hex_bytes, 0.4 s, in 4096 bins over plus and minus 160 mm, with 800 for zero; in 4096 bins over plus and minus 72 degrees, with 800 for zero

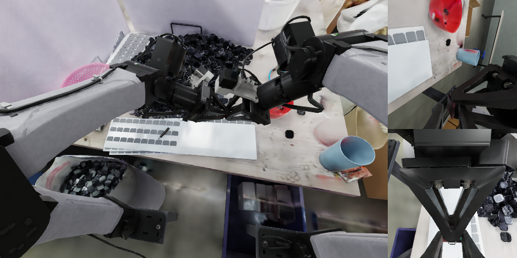R 63 384 232, -69 72 7, 11 2 99, 25. L 42 387 234, 85 52 -10, 52 -86 -3, 21. Camera 553, -7 90 44, 100 8 0

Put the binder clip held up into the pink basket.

8008008007FF800805C8C7FD7F88007FC803803FFF
